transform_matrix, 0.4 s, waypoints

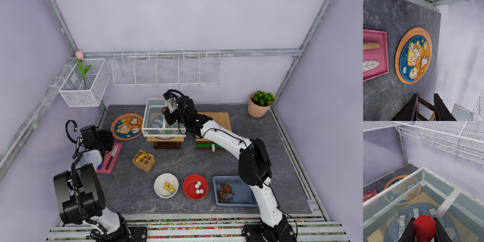R 498 130 244, 68 64 -37, 68 -73 0, 24. L 433 415 141, 84 0 -55, 55 1 84, 22. Camera -113 52 887, 64 0 -77, -2 -100 -1
right matrix: 0.265 0.685 0.679 0.498 0.253 -0.729 0.636 0.130 0.930 0.003 -0.366 0.244; gripper: 0.024
left matrix: -0.004 0.548 0.836 0.433 1.000 0.012 -0.003 0.415 -0.012 0.836 -0.548 0.141; gripper: 0.022

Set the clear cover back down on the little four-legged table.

right matrix: 0.283 0.678 0.678 0.497 0.266 -0.735 0.624 0.133 0.921 0.004 -0.389 0.208; gripper: 0.010
left matrix: -0.001 0.544 0.839 0.433 1.000 0.010 -0.006 0.415 -0.012 0.839 -0.544 0.141
